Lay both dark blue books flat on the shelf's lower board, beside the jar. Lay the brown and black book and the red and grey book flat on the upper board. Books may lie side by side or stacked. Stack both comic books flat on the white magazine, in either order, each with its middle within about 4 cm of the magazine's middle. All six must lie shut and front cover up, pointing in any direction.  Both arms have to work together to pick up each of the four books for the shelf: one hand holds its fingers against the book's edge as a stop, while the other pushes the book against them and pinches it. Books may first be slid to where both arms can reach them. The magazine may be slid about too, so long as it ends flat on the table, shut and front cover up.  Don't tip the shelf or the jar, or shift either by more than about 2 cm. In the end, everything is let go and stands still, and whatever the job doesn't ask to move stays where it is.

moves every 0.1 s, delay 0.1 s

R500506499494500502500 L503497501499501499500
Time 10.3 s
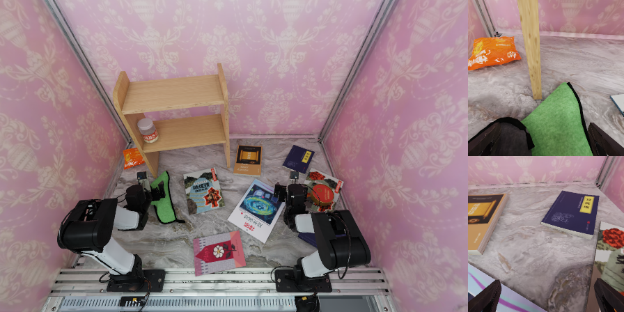C550 R562701377512543590599498487091 L402704383492539592600499509092

R499512497489500503500 L506493502498501498500
R499519497481501504486 L510495500496503498500
R499521498476503505486 L513494499495504497500
R499517500474503506481 L523503494490506496493
R499516498473504506488 L531510490485508495493
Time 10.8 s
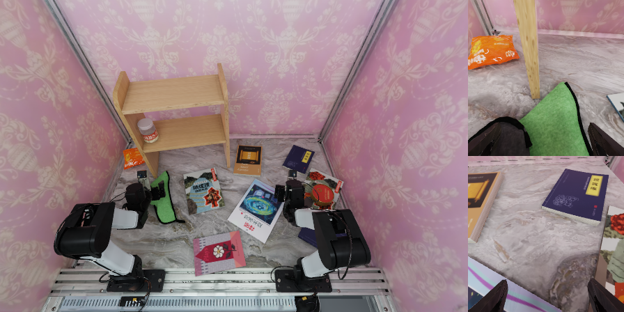C550 R561705378511560580599499487072 L404704382494543590600497508089

R499516494472504506483 L545512484479512494487
R499516491472504505489 L554512479474515493491
R499512490472505505483 L567511473469518494483
R500508489473505505488 L574514467465519495488
R500506489475505505484 L578513459464520497482
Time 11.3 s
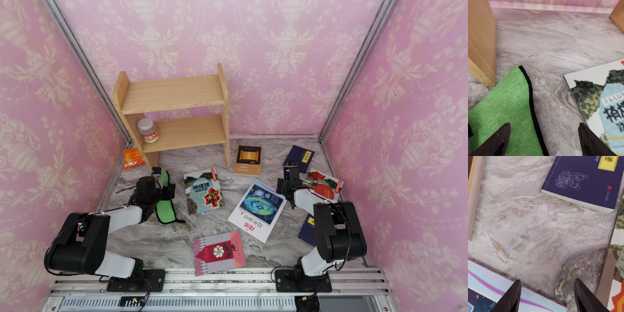C550 R560707381510580559598500483045 L427704379515564576599491488065

R500505487476505505490 L575510454464519499488
R500505484476506504485 L571509448464517502481
R500504484475506504490 L568510445464517504487
R500503482475506504484 L563511438464516507482
R500502480474506504489 L558511434465516510488
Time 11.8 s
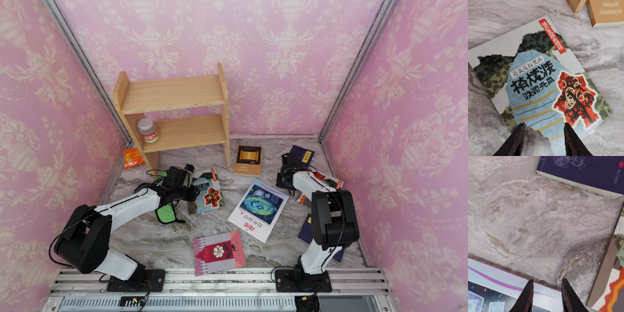C550 R560706381509592538597500477020 L461702365532585543592483465037

R500501482476507504487 L554508430466515513481
R499500486477507503492 L551506428467515515487
R500510491483505503490 L545505429470514516484
R500520494488504502500 L540504431472514517490
R501524491492503501500 L533505443478512515492
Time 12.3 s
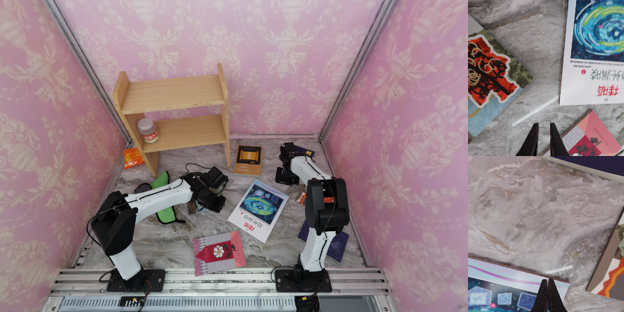C550 R559708381507598519596498472000 L488702343526596507584481449009

R501522493495502501500 L529506455483510512500
R501514493496501501500 L516518469488506508494
R501509493496501501500 L507529479492503506500
R502506494496501500500 L497533485494501506500
R502506494497501500500 L493533488495500505500
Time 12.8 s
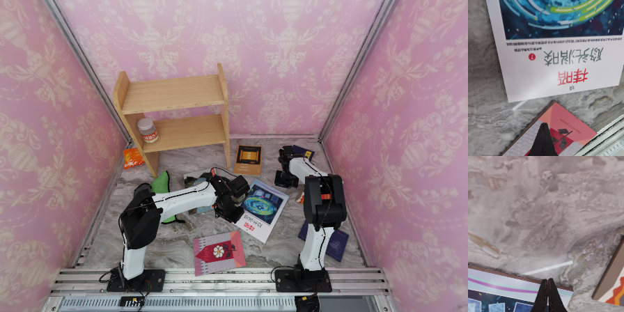C550 R559712380507598517596498472000 L499707334520598494580480443000

R502506494497501500500 L492523489495500505500
R502506494496501500500 L492514489496501505500
R501501495497500499500 L494504494497501504500
R500497496498499498500 L493499497499501503500
R500497496 L493499497498501503500
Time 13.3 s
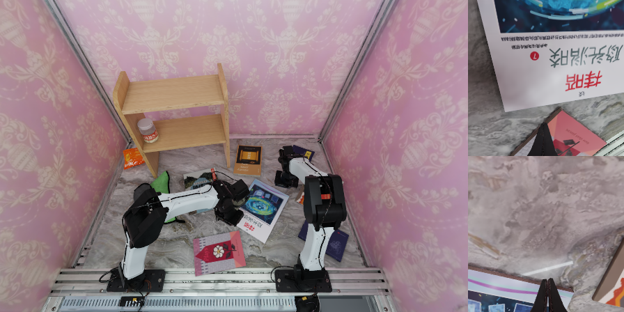C550 R559712380507598517596498472000 L498711333519598494580480443000

R502497496 L493500497498501503500
R503497496 L493500496498501503500
R502497496 L494500495498501503500
R502497496 L494500495498501503500
R502497496 L494500495498501503500
R503497496 L494500495498501503500
R502497496 L494500495498501503500
R502497497 L494500496498501503500
R502496498 L495499497499501503500
R502497498 L497499498
R502496499
R501496499
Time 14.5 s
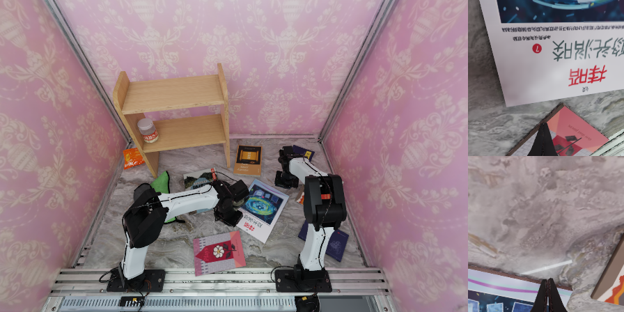C550 R559712379507598516596497472000 L497711332517598492580481443000

R501496499
R502496499
R501496499
R501496499
R501496499
R501496499
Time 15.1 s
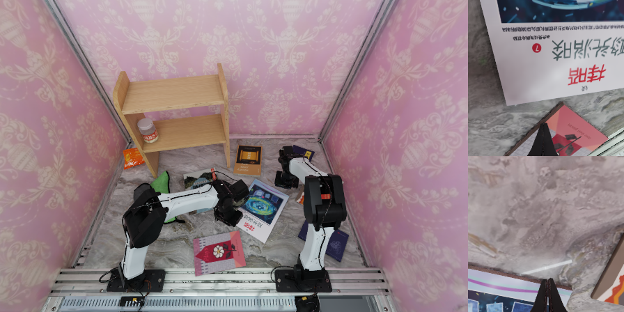C550 R559712379508598516596497472000 L497711332517598492580482443000

R498503500 L501507498
R495509501 L502514496
R495514502 L502519496
R495519502 L501524496
R497525498 L498528495
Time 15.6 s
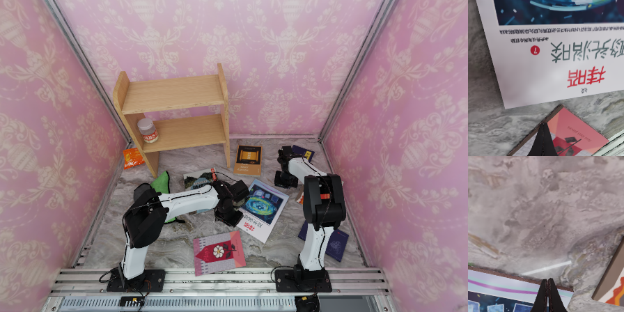C550 R559713380508598516596497473000 L497713332517598492580481443000

R498529494497501500500 L496529495499499502500
R498522491497501500500 L497521499
R499514493 L499513504
R497509491 L499509505499500501500
R496509487498501499500 L499507505498500502500
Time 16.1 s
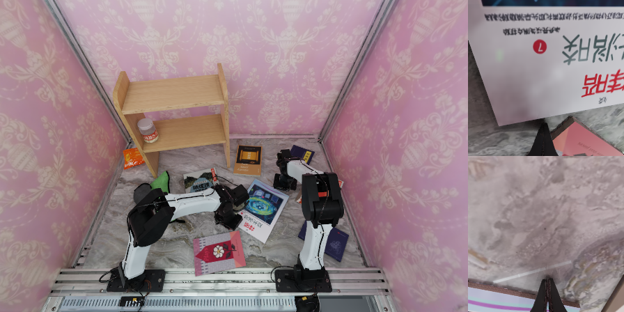C550 R559718379508598515596496472000 L496719332515598491580482443000

R500510479496501499500 L503504513500501500500
R504512470492500499500 L505503520502501498500
R507512468491500500500 L502504522504501496500
R510512466490500499500 L501506522505502495500
R511512462489500500500 L500506524505503494500
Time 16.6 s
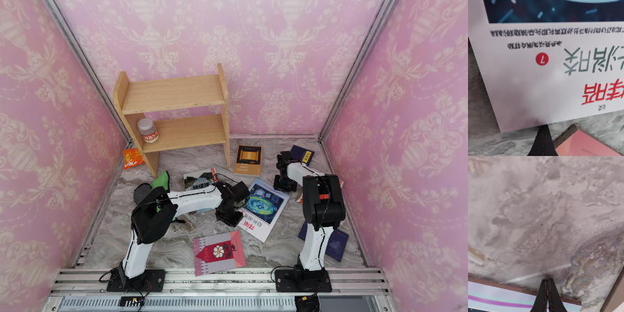C550 R560718378510598518596495472000 L497719336516598491579482441000

R512513457488500500500 L500506529506503493500
R512512456488500500500 L501503532507504492500
R509512456488500501500 L503501534507504491500
R507512460488500501500 L503502535507505492500
R506511464489500501500 L502502536506505492500
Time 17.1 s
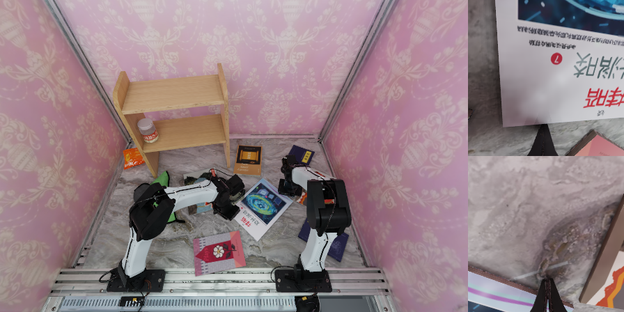C550 R565718371513598516595492470000 L494719344520598494575481437000

R504511467489501501500 L501503538506505493500
R504511468488502501500 L500502540505505493500
R501511467488503502500 L501503541505505493500
R499512465487504503500 L502503541505505493500
R495512465488503503500 L503503538505505493500
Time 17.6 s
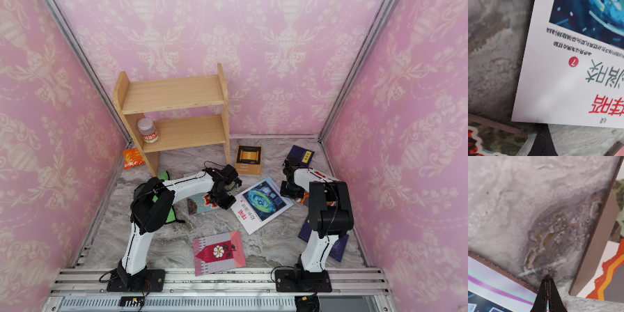C550 R566718369514598515595491469000 L492719358524597498572481433000

R492511465488502503500 L504504537504505493500
R491511465488501503500 L506504535504506493500
R491511465489501503500 L507504534504505494500
R489510465490501503500 L507505531505505494500
R488510465490502503500 L507505529505505494500
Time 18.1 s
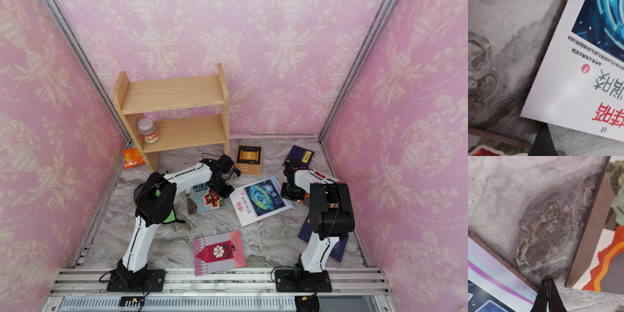C550 R567718366515598513594490466000 L491719372528596502568481429000

R487510465490502504500 L508506528505505495500
R487510466491502504500 L509507529505505495500
R486509466491502504500 L509508529506504496500
R484509466492501504500 L508508528506504497500
R484509468492501504500 L508509526506504498500
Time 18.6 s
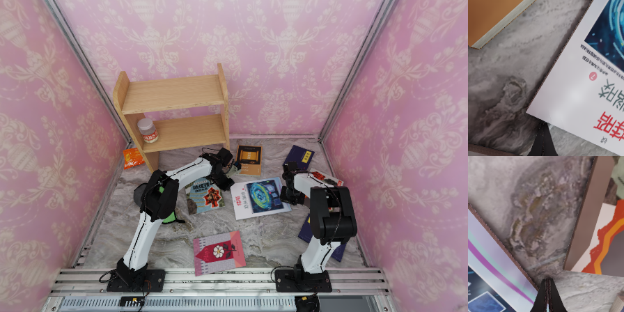C550 R565718361516598511593489465000 L493718382531595506564484425000

R484508469493501504500 L509510525505503498500
R485508472493501504500 L508510519504503498500
R485508473493501504500 L508510515503502498500
R487508476493500504500 L506511509502502498500
R488508478493500504500 L506511507
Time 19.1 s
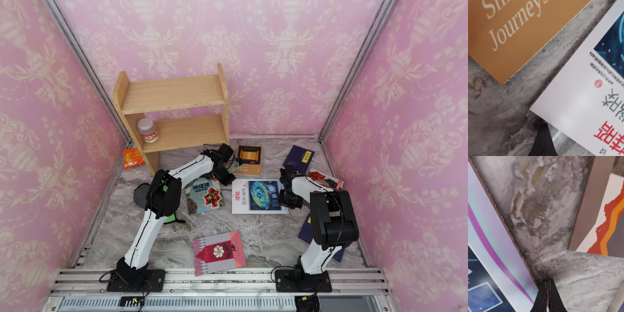C550 R563718357517598510593488464000 L495718389532594511562488422000

R492507482494499504500 L504509502
R496505485495499504500 L502507498499501498500
R500498492498499503500 L498503497498501498500
R505491500501499502500 L494498495497501498500
R506486500 L494489498498500497500
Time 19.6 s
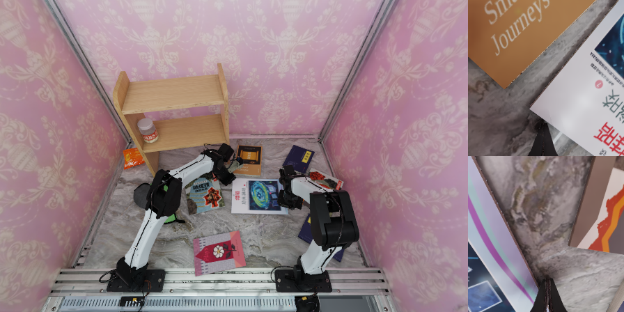C550 R562718356516598510593489465000 L495718389532594511561488422000

R507481500 L494479501499500496500
R503484502502500502500 L496479503501500496500
R500489502 L499479504502500495500
R498498499 L503483503502499496500
R497503496499500501500 L505488501502499497500
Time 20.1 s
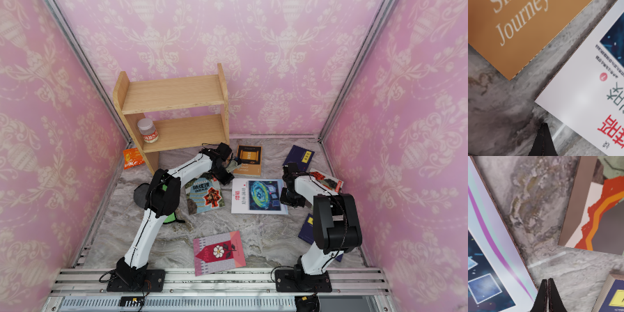C550 R564714357516598512593489464000 L493718389532594509561486422000

R498503496 L505488501502499497500
R498503496 L505488502502499497500
R499503496 L504488502502499497500
R499503495 L503488503502499497500
R499503495 L503488502502499497500
R499503495 L504488503502499497500
R499503495 L504488502502499497500
R499503495 L504488502502499497500
R499503495 L504488502502499497500
R499502496 L504488502502499497500
R499501497 L503488503502499497500
L503488503502499497500
L503488503502499497500
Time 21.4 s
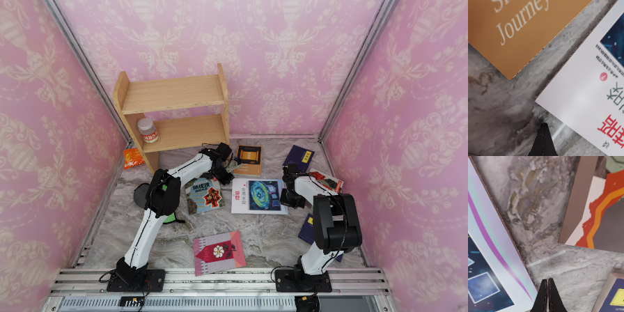C550 R564714356515598511593489464000 L493718389532594509562486422000

R499490497498499502500 L505476499501499497500
R499479493497498502500 L507464495500499496500
R498469493497493503514 L506458491499497495514
R496461498499488503506 L505457488499496494506
R494473492497479504505 L506463484499494493505
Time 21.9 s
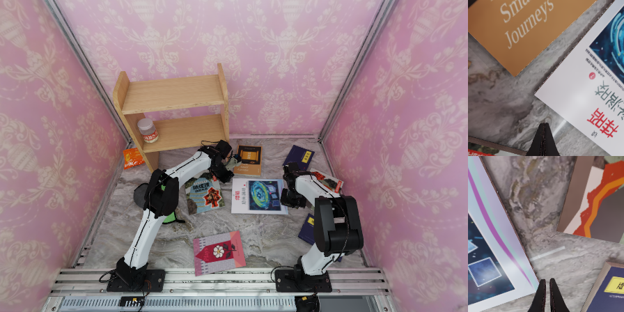C550 R563709355513599509594491468009 L493710389534594510564485424008

R493489482494472505500 L507472481499492492500
R490498473491461507508 L504480469496488491508
R488501468490452509507 L502482462495484490508
R485498467492444511512 L497476448492479488516
R483496466494439514509 L495469439491476486512
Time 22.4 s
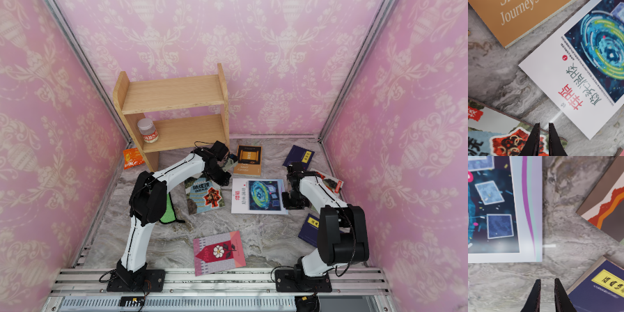C550 R560706347502600504599498512016 L490703375537593509574477436017

R481496465497437516513 L490469429490474485519
R480496464499437517509 L487473424488473485513
R479496463502437518513 L481483422486472486519
R478495464505437519509 L478491422484472486513
R478494465508438521513 L473500423482472487520
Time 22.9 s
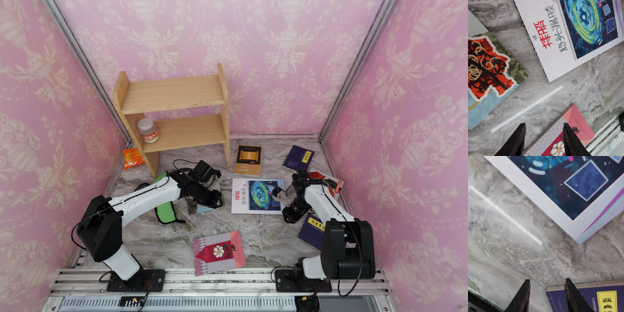C550 R554705334484599497565513575037 L480694341546589509585460466047

R477495465510439522509 L471505423481472488513
R478496466512442522513 L467513428481473491518
R478497467513446521509 L464519432482474494512
R481498475514455518510 L473518448486479494513
R484499483514463515505 L482514461490484493507
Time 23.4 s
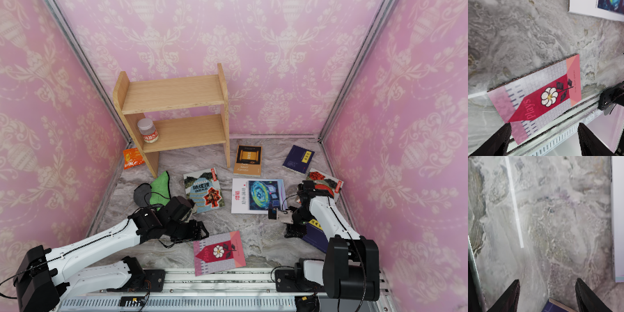C550 R549705323466594494503507600056 L465697311554584506584446500073

R488507490509475512500 L491516478495489494506
R491514493505485509500 L496521487498493495500
R493517495501492507500 L498528494498496499500
R494517495498497505500 L499531498498499502500
R495509497498499504500 L500522500
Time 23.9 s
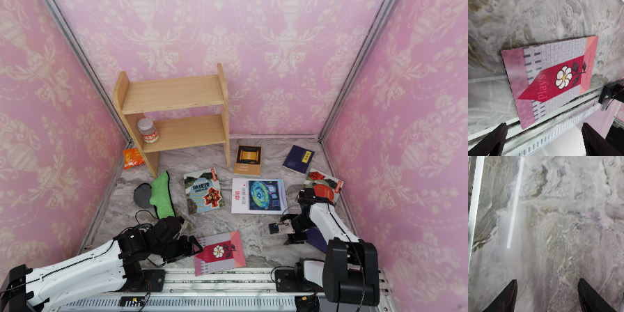C550 R547711319461592492483501599058 L461704303557582506582443509079

R495503496498500504500 L500514500500500502500
R496497498499500503500 L501504501501500500500
R497495498499500502500 L503498502501501498500
R497495498 L503498503
R497495498 L503498502
R497495498 L503498502
R497495498 L503498502
R497495498 L503498502
R497496498 L503498502
R497496499 L503498502
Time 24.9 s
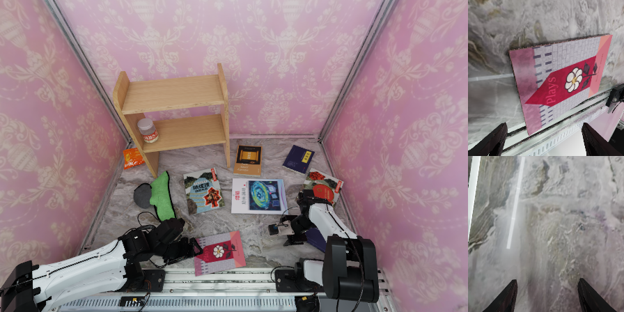C550 R547712319461592492483501599058 L461707303555584505583445509079

R497496499 L503498502
R497496500 L503499502
R497496500 L502499502
R497496500
R497496500
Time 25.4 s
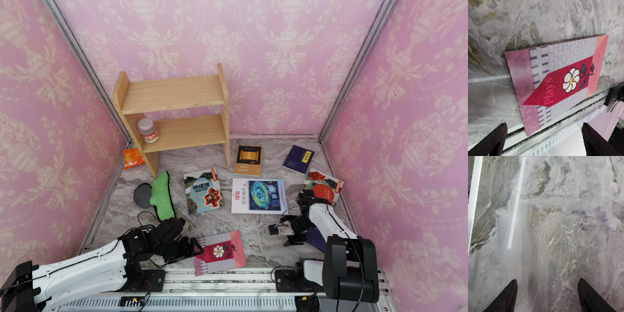C550 R547711319461592492483501599058 L461707303556583505582444508079

R497496501
R497496500
R498496500
R498496500
R497496501
R497496501
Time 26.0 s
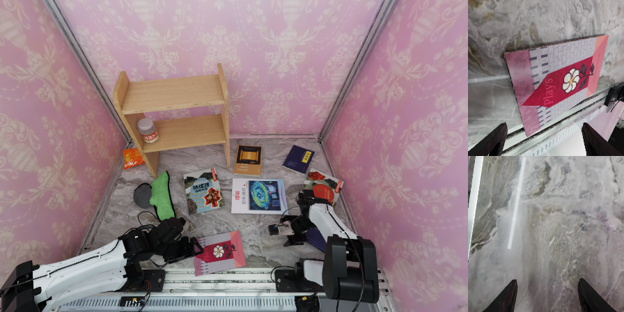C550 R547711319461592492483501599058 L462707303556583505582444508079

R497501501 L501504500501499500500
R498507501 L502508500
R498511501 L502512500
R498516500 L500517499
R497516498 L495522496499499504500
R497515498 L492524495498499505500
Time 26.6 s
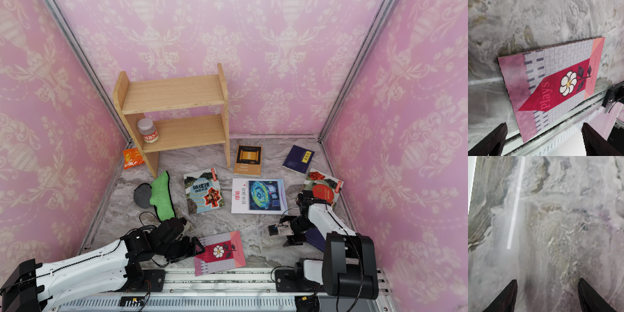C550 R547715319461592492483502599058 L463709304557582505581443508079

R497512498 L489524493498498506500
R498511497499501502500 L488521493498498506500
R498509496498501502500 L493511497499498504500
R497507496498501502500 L497504500500498502500
R497503496498501503500 L505499503501499500500
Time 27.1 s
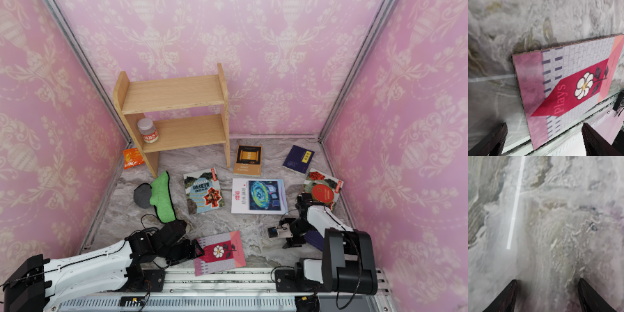C550 R547717318460591492483501599058 L462713303555584504583445509079

R497501496498501502500 L513493506503499497500
R497501496498500502500 L516491507503499496500
R498502496 L518489507504499495500
R498501496 L515491506503499496500
R497501496498500502500 L513494504502499497500
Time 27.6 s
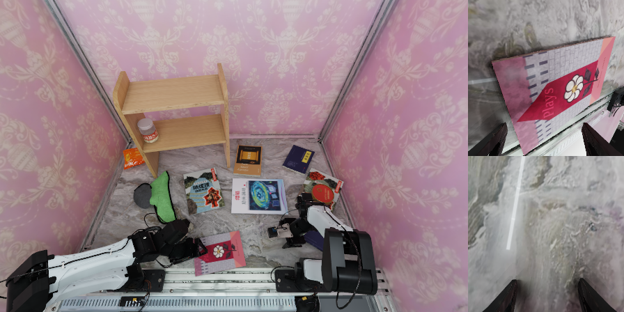C550 R547717318460591492483501599058 L466711304558581506581442508079

R498502496498501502500 L507500500500499498500
R498502496498501502500 L503505496498500498500
R497502496498501502500 L502503497499500496496
R497501496 L501502498500501495500
R497501496 L499503497501501494492
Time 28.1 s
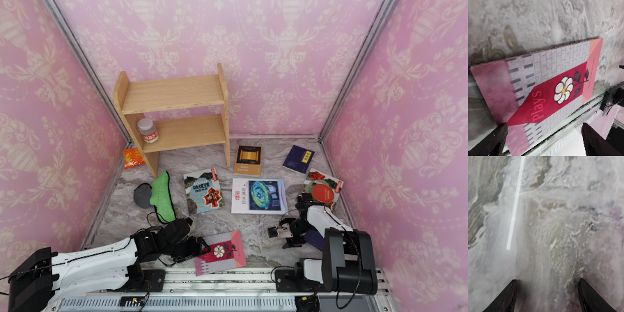C550 R547717318460591492483501599058 L469710305561579506579439507076

R497501496 L500501498501502493494
R497501496 L499502498502502493492
R497502496 L499503498501502493494
R498502496 L498504497501501493492
R499501497 L498503498501501493494
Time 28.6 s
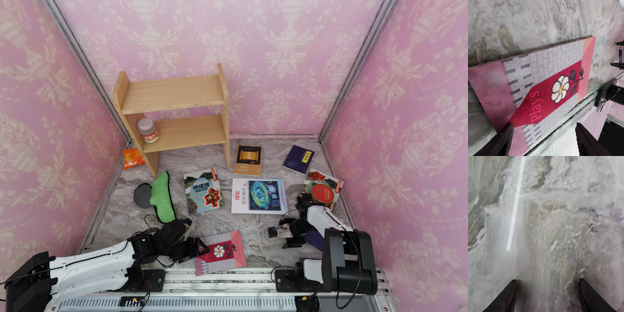C550 R546717318459591492483501599058 L468711305567574506573432506063

R499501497 L498504497500500494493
R499501497 L497506497500500496500
R499502497 L496512494498500499500
R499502497 L494517492496499502500
R500502497 L499511498498498503500
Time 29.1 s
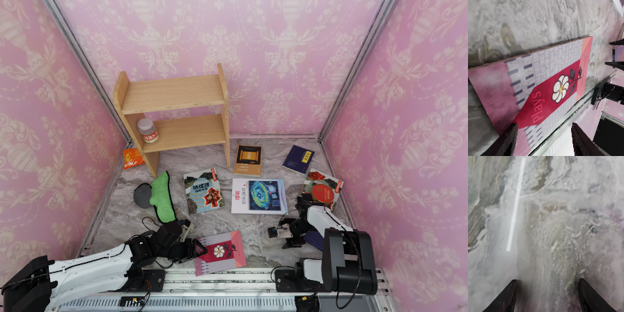C550 R546717318459591492483501599058 L468711305572569507569428505057

R500501498 L502505503499497503500
R500502497 L506503505500496502500
R500502497 L509502505500496502500
R500501498 L514502505501497501500
R500501498 L517502506501497501500
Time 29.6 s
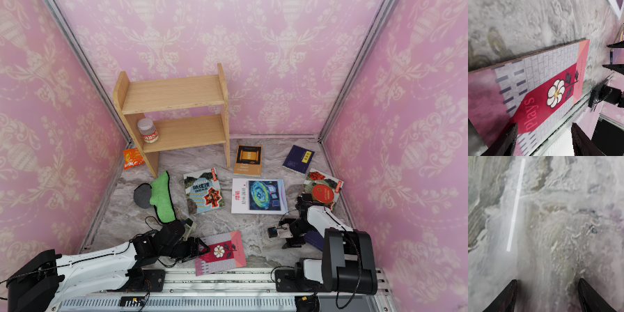C550 R546717318459591492483501599058 L472711306571570507569428507057

R500502497 L521503506500497501500
R500502497 L523505505500497502500
R500501498 L525506505500497502500
R500501497 L526507505500497502500
R500501497 L526508505499497503500
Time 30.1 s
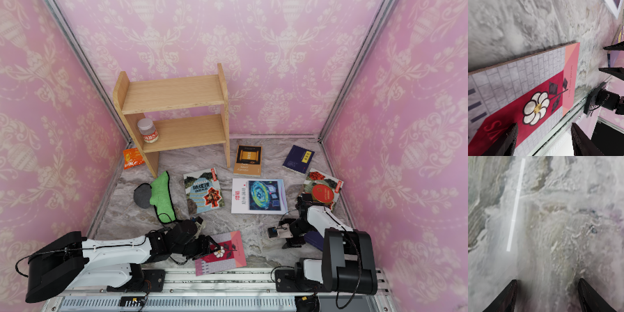C550 R546717318459591492483501599058 L483711308572569507569428506056

R500502497 L526509504499497504500
R499501497 L525510503499497504500
R499501497 L523511502499497505500
R499501497 L521512502499497505500
R500502497 L519512502499498505500
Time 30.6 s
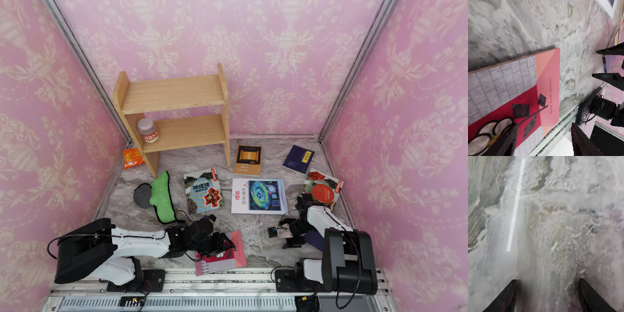C550 R546717318459591492483501599058 L496711310572570507569428506056

R500502497 L515513501499498505500
R499501497 L512513500498498505500
R499503497 L507514498498498505500
R499504497 L504514497498498506500
R500505497 L500513497499499505500
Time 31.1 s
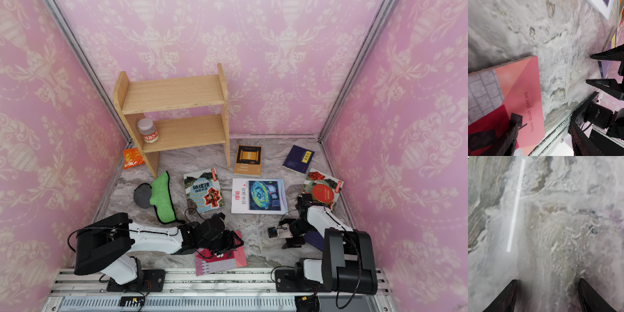C550 R546717318458591492484501599058 L504711312572569507569428507056

R500505498 L499512497499499505500
R500506497498500500500 L499510497499499504500
R500508497 L500508497500499503500
R500508496 L501507497
R500509495498500500500 L502505497500499501500
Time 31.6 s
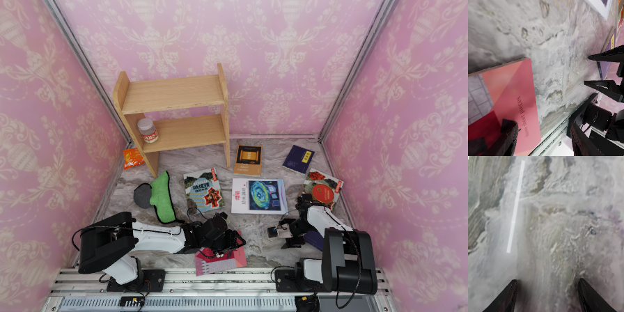C550 R546717318457590492484501599058 L505711312572569507569428506056

R500509495 L501505497
R500509495 L500505497
R500509495 L500505497
R501509495 L499505497
R501509495 L499505497
R501509495 L500505497
R501509495 L499505497
R501509495 L499505497
R501509495 L499505497
R501509495 L500505497
R501509495 L500505497
R501509495 L499505498
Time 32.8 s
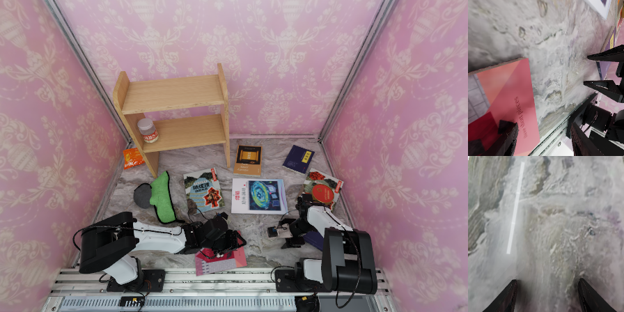C550 R546717318457590492485501599058 L506711312572569507568427506056

R501509495 L499505498
R501509495 L498505498
R501509495 L484504494498500506500
R501509495 L471502491496501510500
R501509495 L464498489496502510500
R501509495 L462495488497503508500
R501509495 L452502485497503509506
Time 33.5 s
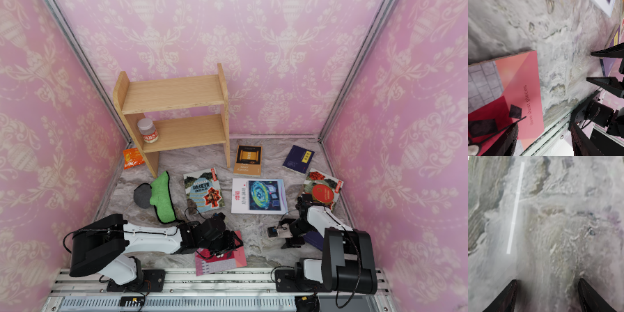C550 R546717318457590492485501599058 L500708310569572506571430507056

R501509495 L442508482496504510506
R501509495 L426512476496505512512
R501509495 L417511474495505512509
R501509495 L420507475496504510511
R501509495 L428506476496504509507
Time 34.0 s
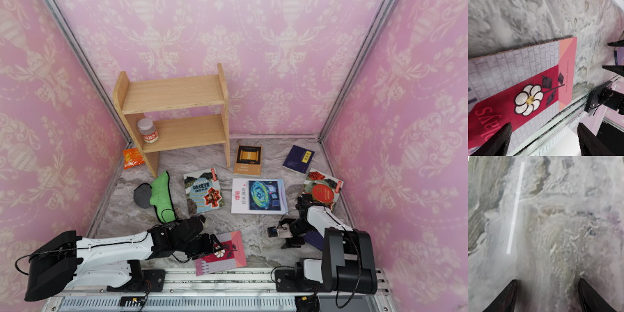C550 R546717318457590492485501599058 L476707306565576504576435506072

R501509495 L445506482497503507507
R501509495 L458507486497502505500
R501509495 L476511491498502503500
R501509495 L488513495499501501500
R501509495 L494513495
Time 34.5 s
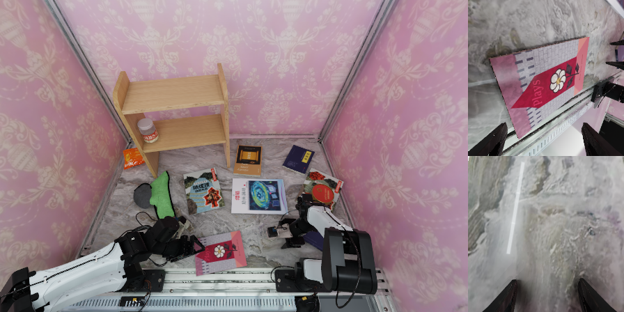C550 R546717318457590492485501599058 L464705304565576506575435505079

R501509495 L496509496
R501509495 L498505498499500501500
R501509495 L498503499
R501509495 L498503498
R501509495 L498502499
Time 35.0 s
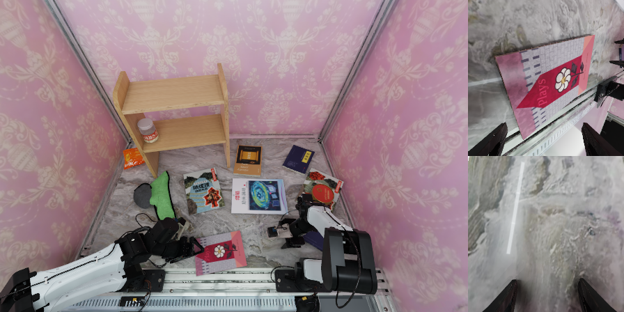C550 R546717318457590492485501599058 L463706304564576506576435506079

R501509495 L498502499
R501509495 L498502499
R501509495 L498502499
R501509495 L498502499
R501509495 L498502499
R501509495 L499502498
R501509495 L499502498
R501509495 L499502498
R501509495 L499502498
R501509495 L499502498
R501509495 L499502498
R502506496 L498504498500499501500
R503503496499499498500 L498507498
R504504495 L498513498
R504504493 L498516499500498502500
